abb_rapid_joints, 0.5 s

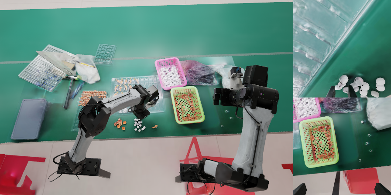R joints -13 77 98 -85 -6 -11, 275 -355 321, 46 0 -89, -1 -100 -1, 95. L joints -45 128 98 -66 0 3, 283 24 33, -6 7 -100, -75 -66 0, 19. Camera -85 -42 976, 46 3 -89, 6 -100 0
T_ROB_R: MoveAbsJ [-12.6,77.4,98.4,-84.6,-5.5,-10.6], vmax, fine, tool0;
T_ROB_R: g_MoveTo 94.6;
T_ROB_L: MoveAbsJ [-45.4,128.1,98.4,-65.8,-0.3,2.9], vmax, fine, tool0;
T_ROB_L: g_MoveTo 18.9;

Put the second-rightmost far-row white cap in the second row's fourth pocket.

T_ROB_L: MoveAbsJ [-45.5,128.8,95.8,-61.5,0.0,2.8], vmax, fine, tool0;
T_ROB_L: g_MoveTo 19.1;
